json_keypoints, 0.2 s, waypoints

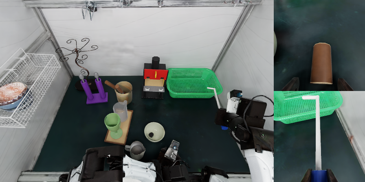R 242 -361 261, 73 -18 -66, -24 -97 0, 22. L 140 -159 29, 73 -40 -56, -48 -88 0, 56. Camera -78 14 792, 65 1 -76, 1 -100 -1
{"right": {"points": [154.9, -340.0, 340.9, 247.0, -341.2, 261.2, 237.0, -381.8, 261.2]}, "left": {"points": [52.6, -111.7, 95.9, 121.8, -192.6, 28.9, 158.2, -126.3, 29.1]}}

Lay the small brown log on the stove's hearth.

{"right": {"points": [155.1, -340.1, 341.0, 244.6, -351.8, 261.4, 239.9, -371.2, 261.4]}, "left": {"points": [60.7, -119.0, 88.7, 126.5, -201.9, 20.5, 164.8, -136.3, 20.1]}}
